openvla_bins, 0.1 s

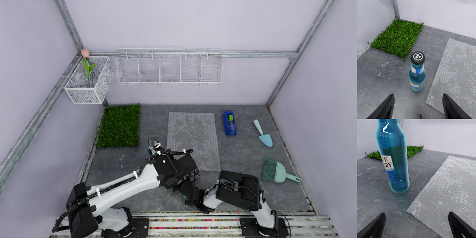R -32 263 888, -53 -52 67, 84 -42 34, 93. L -95 151 746, -37 -27 89, 90 -34 27, 64. Camera 901, 1 -63 -78

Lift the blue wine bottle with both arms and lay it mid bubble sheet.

123 130 128 129 128 128 255 130 129 132 129 125 127 171
